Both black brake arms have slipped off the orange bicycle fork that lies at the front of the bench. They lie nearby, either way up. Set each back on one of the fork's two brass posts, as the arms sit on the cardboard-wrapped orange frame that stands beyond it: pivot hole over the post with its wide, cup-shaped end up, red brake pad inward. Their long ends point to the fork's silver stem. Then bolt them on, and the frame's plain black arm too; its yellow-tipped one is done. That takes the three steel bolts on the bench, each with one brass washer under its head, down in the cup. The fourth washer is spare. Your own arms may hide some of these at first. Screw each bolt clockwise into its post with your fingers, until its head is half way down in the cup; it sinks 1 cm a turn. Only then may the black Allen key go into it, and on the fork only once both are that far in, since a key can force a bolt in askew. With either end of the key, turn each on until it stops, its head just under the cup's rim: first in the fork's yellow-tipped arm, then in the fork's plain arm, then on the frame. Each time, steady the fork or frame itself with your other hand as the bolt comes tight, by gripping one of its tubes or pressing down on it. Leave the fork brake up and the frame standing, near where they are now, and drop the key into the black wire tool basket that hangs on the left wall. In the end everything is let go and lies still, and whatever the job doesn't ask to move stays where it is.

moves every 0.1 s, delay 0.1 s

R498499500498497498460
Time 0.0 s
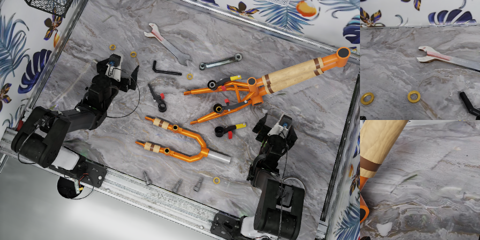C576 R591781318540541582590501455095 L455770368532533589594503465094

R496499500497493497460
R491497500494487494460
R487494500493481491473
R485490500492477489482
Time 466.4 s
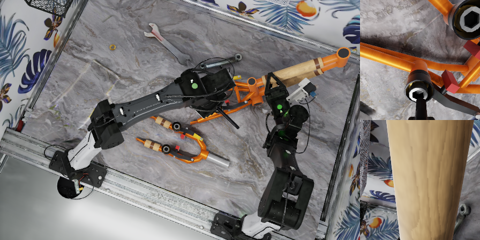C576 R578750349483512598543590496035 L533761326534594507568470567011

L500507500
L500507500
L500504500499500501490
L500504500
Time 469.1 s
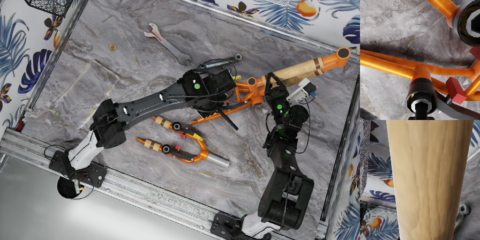C576 R578750349483512598543590496035 L534765326533594506571471564011

L500505500522563506490
L500505500524567507490
L500505500525569507490
L500505500525570507490
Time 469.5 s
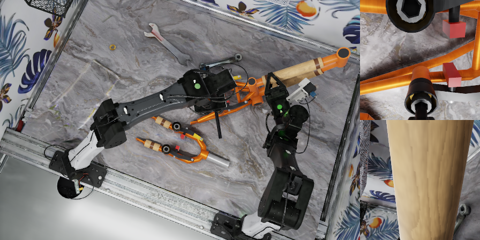C576 R578750349483512598543590496035 L534765326533594506594467503011

L500505499526571507490
L500505499526571507490
L500505499526572507490
L500505499526571507490
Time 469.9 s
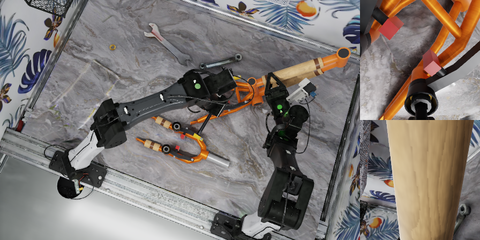C576 R578750349483512598543590496035 L534765326533594506579476444011

L500505499526572507490
L500505499526572507490
L500505498526572507490
L499505498526571507490
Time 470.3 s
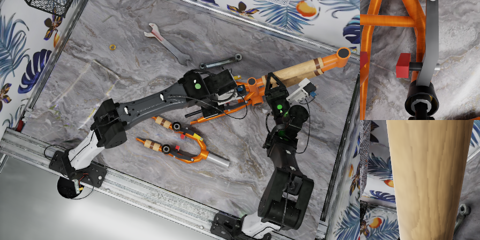C576 R578750349483512598543590496035 L534765326533594506517501401011

L499506498526571506490
L499505498526571506490
L499505498526572506490
L499506498526572507490
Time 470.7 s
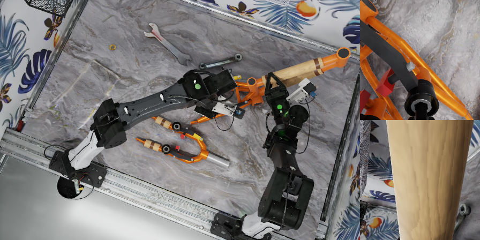C576 R578750349483512598543590496035 L534765326534594506458521411011

L499505498526572507490
L499505499519552505490
L499505499512532504490
L498505499506516503490
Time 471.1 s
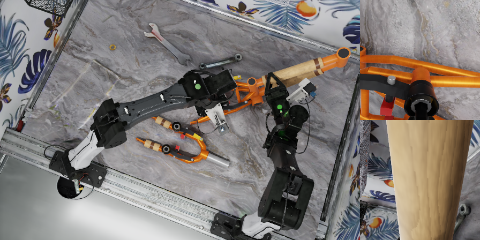C576 R578750349483512598543590496035 L534766326534594506412533465011

L499504499503508502490
L499504499502504502490
L499504499501502502490
L499504500
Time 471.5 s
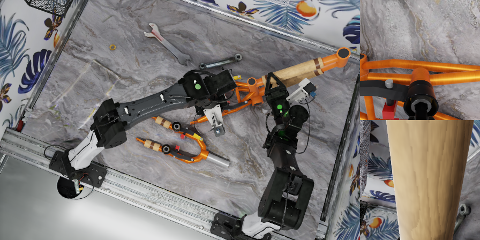C576 R578750349483512598543590496035 L534766326534594506409534475011

L499504499
L499504499
L499504500
L499504500
L499504500
L499504500
L499504500507518503490
L498504499513536504490
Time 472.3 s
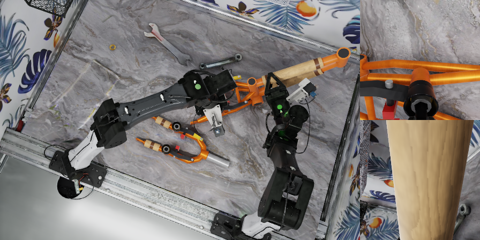C576 R578750349483512598543590496035 L534766326534594506409534476011

L499504499512532504490
L499504499508522503490
L499504499504511502490
L499504499502506502490
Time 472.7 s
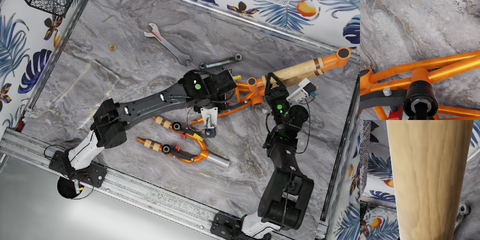C576 R578750349483512598543590496035 L534766326533594506406533504011

L499504499501503501490
L499504499
L499504499
L499504499
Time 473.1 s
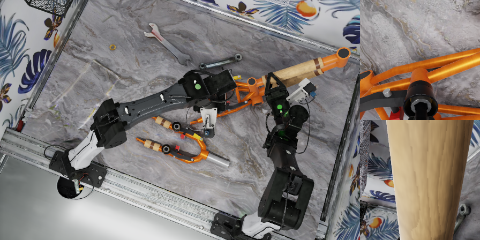C576 R578750349483512598543590496035 L534766326533594506406533508011

L499504499
L499504499
L499504499
L499504499
L499504499
L499504499498494501490
L499504499495487500490
L499502499496488500490
L498501500497490501490
L497497500498494501490
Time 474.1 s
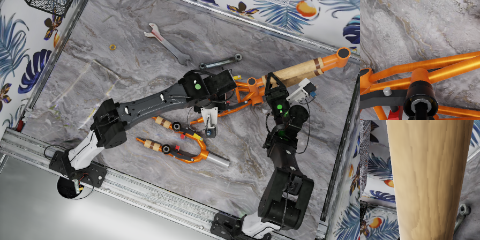C576 R578750349483512598543590496035 L534766326533594506406533501011

L496493500499495501490
L495486500499496500490
L494479500500497498490
L494474500501497497490
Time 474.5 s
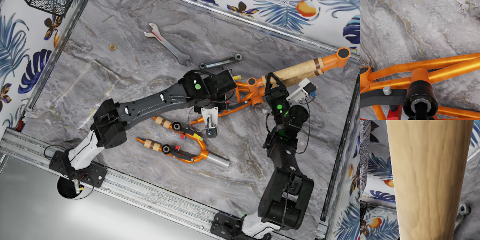C576 R578750349483512598543590496035 L534766326533594506406533499011

L495469500501497496490
L493459500502497494490
L493449500503497492490
L494449500503497491490
L494453500503497492490
L496462500501497493490
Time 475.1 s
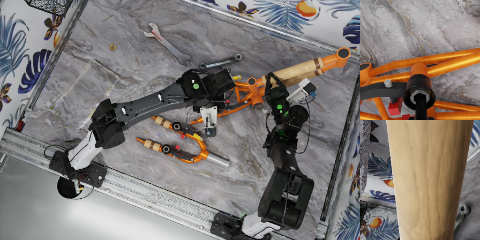C576 R578750349483512598543590496035 L533764326533594507406533499011

L498472499500498495490
L499476499500498496490
L500479500500498496490
L501480500500498496490
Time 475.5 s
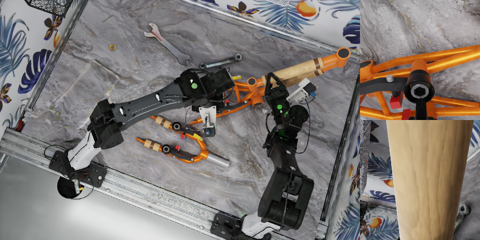C576 R578750349483512598543590496035 L532762326534594508406534499011

L501480500500498495490
L501480500500498495490
L501480500499498495490
L501480500499498495490
L501480499499498495490
L501480499500498495490
L501480499499498495490
L501480499499498495490
L501480499499498495490
L501480499499498495490
L501480499500498495490
L502480499500498495490
L502480499500499496490
L502480499500499496490
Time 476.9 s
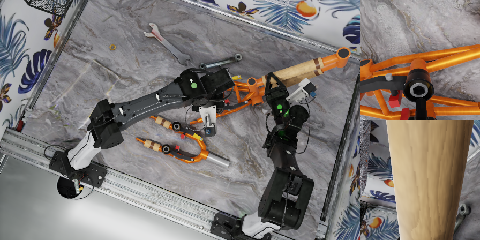C576 R578750349483512598543590496035 L532762326533594508406534498011

L501481499500499496490
L500485498500499497490
L500487498499500497490
L500487498500500497490
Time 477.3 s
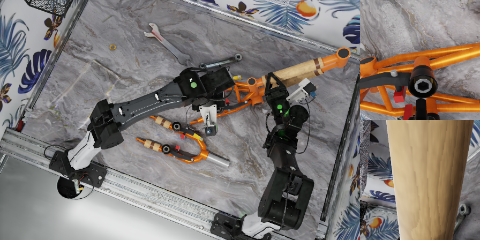C576 R578750349483512598543590496035 L532760327535593509406535497011

L500487498500500497490
L500487498500500497490
L500487498
L500487498500500497490
L500487498
L500488498
L500488498
L500489498
L500489498
L500489498
L500489498
L500489498
L500489498
L500490498
L500494498
L500498499
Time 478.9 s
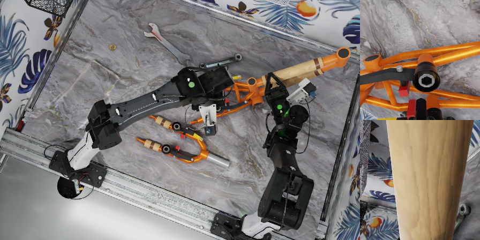C576 R578750349483512598543590496035 L532757326537593509407537497011

hold
hold
L500501500491481498490
L500501500484463497490
L500501500478448495490
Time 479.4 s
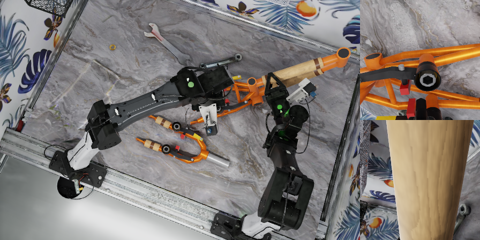C576 R578750349483512598543590496035 L532757326537592509408538494011

L500501500475440495490
L501501500473437494490
L501501500473435494490
L501501501473434494490
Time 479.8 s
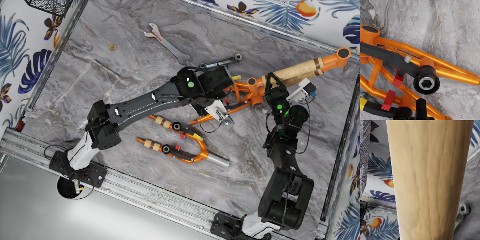C576 R578750349483512598543590496035 L532757326537593509427534441011

L501501501473433493490
L502501501473433493490
L502501501473433493490
L502501501481451495490
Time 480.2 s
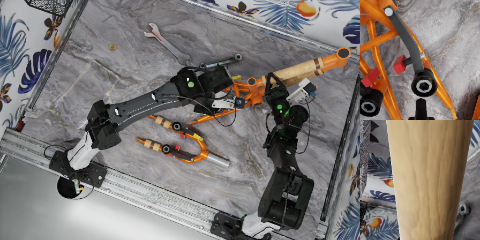C576 R578750349483512598543590496035 L532757326536593508488513402011

L501501501488470497490
L501501501495485499490
L502501501498492499490
L501501501500496500490
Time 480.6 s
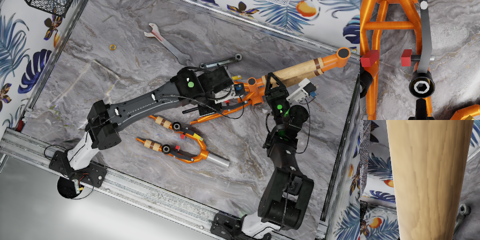C576 R578750349483512598543590496035 L532757325536593508521501402011

L502501501
L502501501
L502501501
L502501501
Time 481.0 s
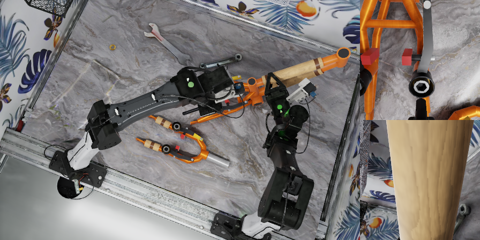C576 R578750349483512598543590496035 L532757325536593508523500403011

L502500502
L502500502
L502500501
L502500502
L502500502493480498490
L502500502485460496490
L504503501487464496490
L505505501492476497490
